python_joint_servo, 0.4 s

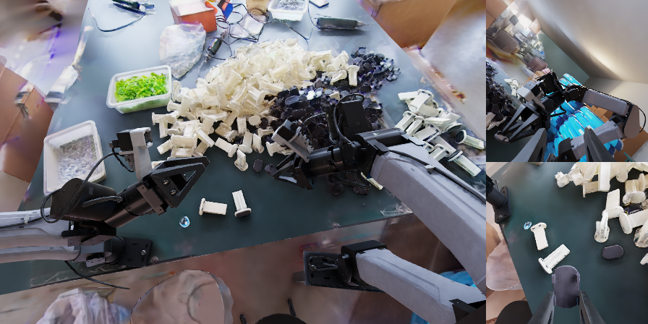R joints 15 67 45 -45 -45 -37, 200 -127 145, 7 76 -64, 89 -34 -30, 27. L joints -69 48 13 54 -4 -44, 127 28 297, 41 -86 31, -73 -11 67, 39. Camera -44 -80 628, 48 8 -87, 8 -100 -5
right.servo_j([0.264, 1.165, 0.782, -0.786, -0.786, -0.646])
right.gripper.move(0.027)
left.servo_j([-1.207, 0.836, 0.220, 0.947, -0.078, -0.774])
left.gripper.move(0.039)

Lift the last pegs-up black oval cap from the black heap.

right.servo_j([0.261, 1.041, 0.743, -0.612, -1.159, -0.295])
right.gripper.move(0.022)
left.servo_j([-1.197, 1.098, 0.178, 1.271, -0.064, -0.779])
